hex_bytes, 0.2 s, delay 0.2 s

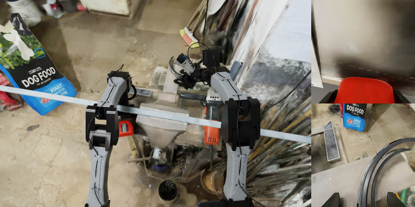R 101 792 598, -67 61 41, 52 0 85, 61. L -152 893 401, 0 91 -41, 99 6 13, 71. Camera 906, -1 87 50, 100 1 0

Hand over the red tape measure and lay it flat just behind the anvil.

89A7A96DE80B7F38055228DB81A7377B08F28154F9
